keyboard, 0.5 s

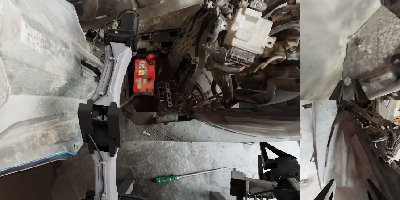R 252 559 -45, -13 69 71, -13 -73 68, 49. L -202 751 286, -55 82 14, 46 16 87, 18. Camera 774, -6 98 16, 100 6 0

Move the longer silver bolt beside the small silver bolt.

R> x1 L> x18
